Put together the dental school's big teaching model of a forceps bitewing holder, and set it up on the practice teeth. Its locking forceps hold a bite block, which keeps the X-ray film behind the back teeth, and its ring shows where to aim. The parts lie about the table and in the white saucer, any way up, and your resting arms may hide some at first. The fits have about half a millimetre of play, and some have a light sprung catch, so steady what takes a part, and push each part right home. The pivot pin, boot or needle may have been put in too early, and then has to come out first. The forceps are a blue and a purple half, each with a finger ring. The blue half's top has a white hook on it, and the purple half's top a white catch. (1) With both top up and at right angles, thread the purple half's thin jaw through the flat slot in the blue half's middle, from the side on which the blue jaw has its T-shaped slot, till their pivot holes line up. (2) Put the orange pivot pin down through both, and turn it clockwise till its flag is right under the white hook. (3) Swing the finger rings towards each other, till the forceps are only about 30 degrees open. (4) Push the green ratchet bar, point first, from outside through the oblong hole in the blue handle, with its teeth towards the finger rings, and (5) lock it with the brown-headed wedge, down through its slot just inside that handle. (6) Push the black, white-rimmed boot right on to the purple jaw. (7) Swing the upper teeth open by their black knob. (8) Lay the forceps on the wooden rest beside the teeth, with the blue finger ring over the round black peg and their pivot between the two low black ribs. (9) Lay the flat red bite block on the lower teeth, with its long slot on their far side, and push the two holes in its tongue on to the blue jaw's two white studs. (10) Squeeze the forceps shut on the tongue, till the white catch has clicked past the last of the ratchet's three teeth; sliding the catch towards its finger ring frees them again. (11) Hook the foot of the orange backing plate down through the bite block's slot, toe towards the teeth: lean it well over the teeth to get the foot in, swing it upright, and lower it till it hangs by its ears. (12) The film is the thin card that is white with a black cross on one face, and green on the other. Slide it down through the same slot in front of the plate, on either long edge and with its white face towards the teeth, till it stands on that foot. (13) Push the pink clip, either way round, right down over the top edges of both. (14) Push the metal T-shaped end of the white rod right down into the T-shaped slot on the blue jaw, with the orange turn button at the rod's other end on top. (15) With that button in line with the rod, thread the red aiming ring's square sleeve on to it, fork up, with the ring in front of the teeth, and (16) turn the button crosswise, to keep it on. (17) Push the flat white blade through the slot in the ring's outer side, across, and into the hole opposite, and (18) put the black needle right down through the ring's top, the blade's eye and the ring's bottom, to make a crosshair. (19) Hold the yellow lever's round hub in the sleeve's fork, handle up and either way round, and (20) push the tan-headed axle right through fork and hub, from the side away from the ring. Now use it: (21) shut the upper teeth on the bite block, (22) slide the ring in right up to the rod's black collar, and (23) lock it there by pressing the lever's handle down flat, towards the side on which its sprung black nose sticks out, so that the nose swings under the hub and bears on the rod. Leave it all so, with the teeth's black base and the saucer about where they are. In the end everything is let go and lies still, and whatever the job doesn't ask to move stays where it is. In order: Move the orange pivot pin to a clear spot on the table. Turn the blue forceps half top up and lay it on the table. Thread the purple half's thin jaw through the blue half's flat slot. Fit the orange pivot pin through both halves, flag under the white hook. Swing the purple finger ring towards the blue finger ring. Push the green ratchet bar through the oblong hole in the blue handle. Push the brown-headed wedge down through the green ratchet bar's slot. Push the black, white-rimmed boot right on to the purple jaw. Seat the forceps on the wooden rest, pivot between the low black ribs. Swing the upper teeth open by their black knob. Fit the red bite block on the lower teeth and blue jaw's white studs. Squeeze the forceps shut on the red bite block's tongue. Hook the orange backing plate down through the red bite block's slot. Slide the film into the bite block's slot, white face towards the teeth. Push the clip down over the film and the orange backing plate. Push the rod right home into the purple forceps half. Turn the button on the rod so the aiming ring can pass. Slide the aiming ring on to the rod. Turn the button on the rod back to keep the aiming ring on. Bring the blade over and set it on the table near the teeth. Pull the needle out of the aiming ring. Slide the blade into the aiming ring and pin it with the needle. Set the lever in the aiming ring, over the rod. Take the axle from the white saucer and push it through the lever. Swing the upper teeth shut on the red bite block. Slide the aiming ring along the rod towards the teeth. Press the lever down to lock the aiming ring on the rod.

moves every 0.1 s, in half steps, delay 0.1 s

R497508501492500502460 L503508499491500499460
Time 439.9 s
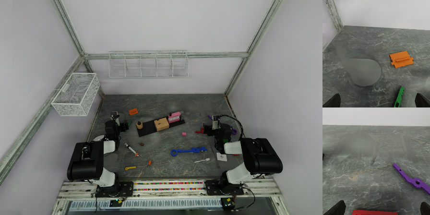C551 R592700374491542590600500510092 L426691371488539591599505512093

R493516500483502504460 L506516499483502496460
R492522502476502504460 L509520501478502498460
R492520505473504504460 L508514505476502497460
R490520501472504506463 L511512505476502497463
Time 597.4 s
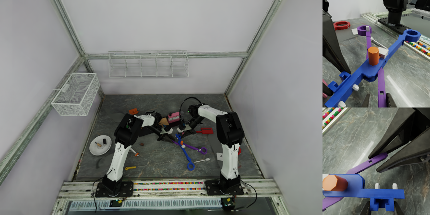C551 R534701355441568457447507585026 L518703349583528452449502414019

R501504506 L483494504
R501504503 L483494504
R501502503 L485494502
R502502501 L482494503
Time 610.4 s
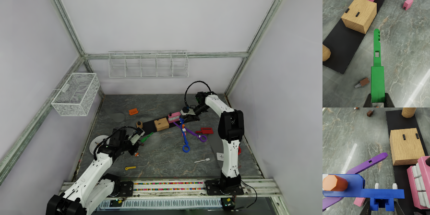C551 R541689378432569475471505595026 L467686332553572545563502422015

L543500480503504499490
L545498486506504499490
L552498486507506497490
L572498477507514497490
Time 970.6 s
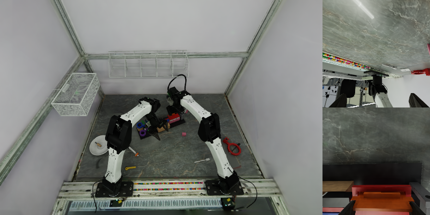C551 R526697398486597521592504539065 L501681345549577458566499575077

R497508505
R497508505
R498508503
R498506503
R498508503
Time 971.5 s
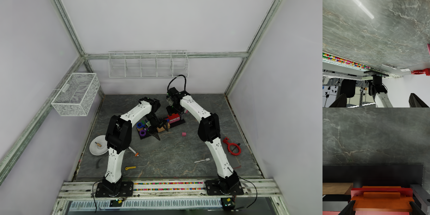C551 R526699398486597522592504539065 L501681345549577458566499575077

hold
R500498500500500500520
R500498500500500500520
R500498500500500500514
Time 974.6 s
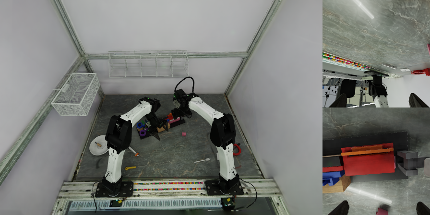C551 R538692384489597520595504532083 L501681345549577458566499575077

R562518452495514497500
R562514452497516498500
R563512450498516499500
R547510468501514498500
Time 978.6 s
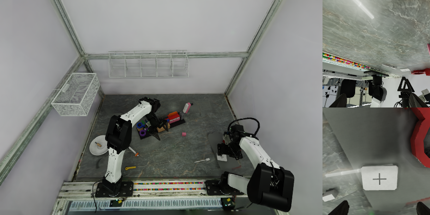C551 R603703321499600504599502484083 L501681345549577458566499575077

R494510487492498505500
R494510487492500505500
R497508491493500503500
R497506493
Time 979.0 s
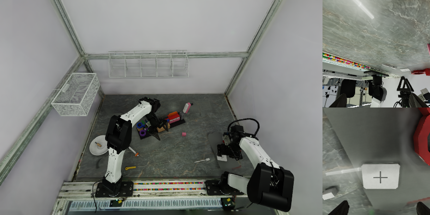C551 R603704319497600502599503484083 L501681345549577458566499575078

hold
hold
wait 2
R501516506
R503530509503500499500
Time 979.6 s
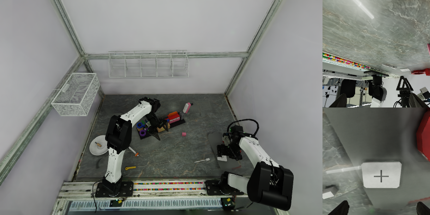C551 R602705319497600500599503484083 L501681345549577458566499575078

R505538515
R506530520508500498500
R507522523511500498500
R504518519511500498500
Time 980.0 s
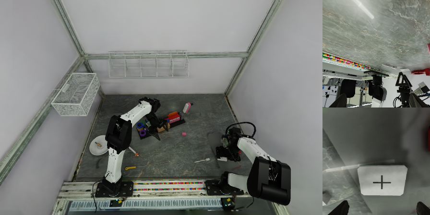C551 R602710318496600499599504484083 L501681345549577458566499575078

R503518514508500498500
R504516512506500499500
R504510512
R502510511
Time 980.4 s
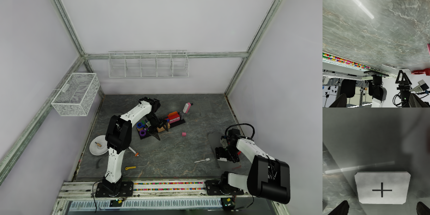C551 R602713318496600499599504484083 L501681345549577458566499575078

R502512508503500499500
R501512506
R502508508
R503502509
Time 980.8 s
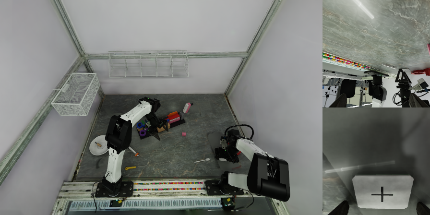C551 R602715318496600498599504484083 L501681345549577458566499575078

R502500511
R502500508
R502500508
R502500508
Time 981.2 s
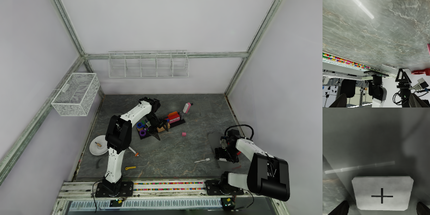C551 R602715318496600499599504484083 L501681345549577458566499575078

R501500506
hold
hold
hold
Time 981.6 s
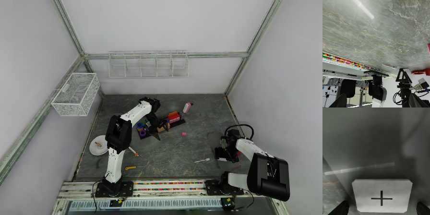C551 R603715319496600500599504484083 L501681345549577458566499575078

hold
R500500500500500500466
R500500500500500500466
R500500500500500500482
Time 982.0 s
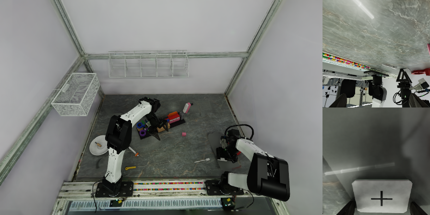C551 R603715319496600501599504484062 L501681345549577458566499575078

R500500500500500500489
R500500500500500500489
R500500500500500500489
R496484495499502502490 L502490501506506494460
R489470491497506501490 L505478503514512490460
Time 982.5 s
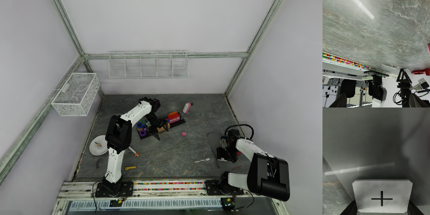C551 R603715319496600500599504484062 L501681345549577458566499575059

R486454489496508502490 L507468504520516487469
R485444490498512503490 L508460505527520484489
R474442507509510501490 L511454509530520483494
R461446516519508500490 L512452510532518483500
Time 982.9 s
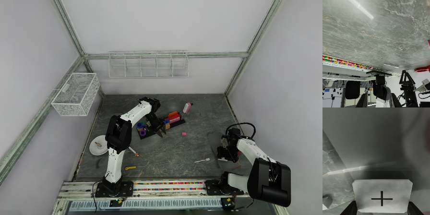C551 R601709319496600501598505481062 L501681345549577459571492570029

R454448527527506498490 L514452511534518481500
R455446537533508497490 L514456511532518483500
R455450537533508497490 L512462510532518483500
R455452537531508496490 L513466509531518484500
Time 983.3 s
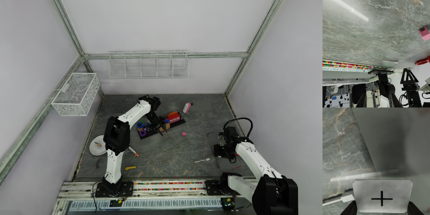C551 R592703322495599516599507485062 L502677346551578463575480562028

R456452539533508497490 L513466509532518483500
R460450541534508496490 L511466505531518484500
R458448547538508496490 L509470504530518483500
R456446550540508497490 L512472503530518483500
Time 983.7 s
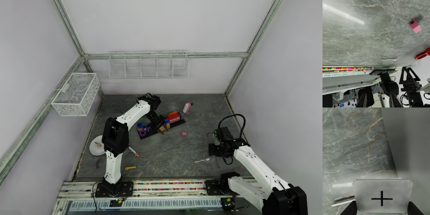C551 R583699324495596527599508490062 L503675347554578468578468554028

R454444554543508499490 L512472503530518483500
R454442556545508500490 L514470504532520483500
R451440554544508502490 L514470504531518482500
R447438554544506502490 L514468504531518482500
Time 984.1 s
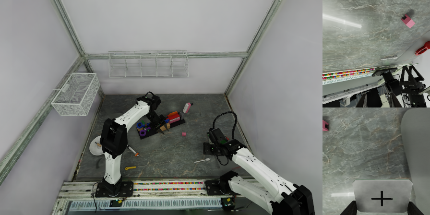C551 R575695327495592540600508495062 L503675347556578471580459544028

R443438552543504504490 L512470503530518483500
R443440552543504504490 L514470504530518483500
R436438552544502505490 L515468503531520482500
R426436552548500507490 L515468503533522478500
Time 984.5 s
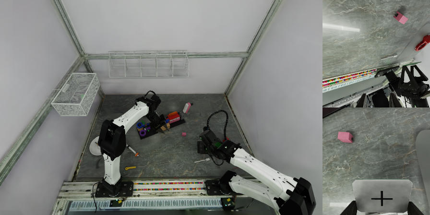C551 R565691330493585552600507502062 L504674347557578474581452534028

R422432552548500507490 L515466503533522478500
R419430552548502510490 L518466502534522477500
R416426553552502512490 L518464502534522477500
R419426552552502512490 L519464500534522477500
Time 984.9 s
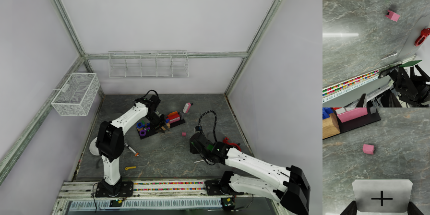C551 R553687334489576564599505511062 L504674347560577478580444521028

R427430548547504511490 L519464503534522477500
R432432547544506514490 L521464504534522477500
R434434543542504513490 L522464507534522477500
R436436540539504513490 L522464507534522477500
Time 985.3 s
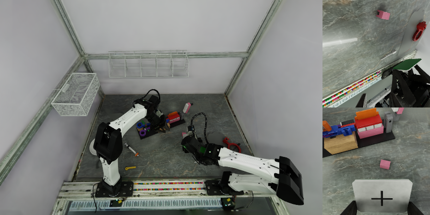C551 R543685337486565574599504515061 L505673347563576481578438508028

R455442533533504512490 L523462505535522475500
R470446528526506512490 L523460505536524473500
R485450524520506510490 L523460505539524473500
R488456519515506510490 L525458506539526473500
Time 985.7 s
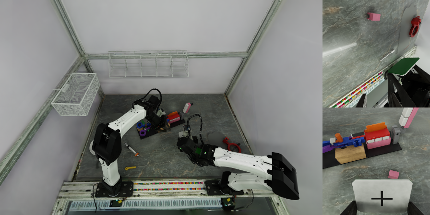C551 R538682339484559579599504517061 L506673348566573483573432494028

R489460517513506509490 L523458505543528470500
R490462515513506509490 L525456506547530468500
R491468513512504508490 L524456503549534467500
R495480508507504504490 L527452506553536465500
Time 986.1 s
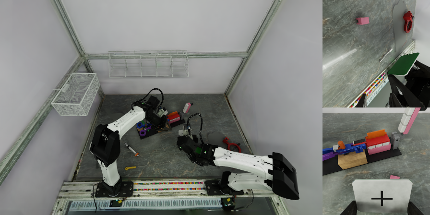C551 R537679341484555582599506515061 L507673348570569485565428475028

R498490503 L526450507554536464500
R499496502 L526452505554536464500
L525452506557536463500
R501506498 L525450506557538463500
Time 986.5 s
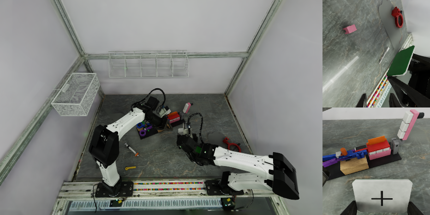C551 R537677341484553583599507514061 L509672349576564486551428453028

R501506498 L525450506557538463500
R501504498 L523450505557536463500
R501504498 L521454504550532466500
R501504498 L518456502544528469500
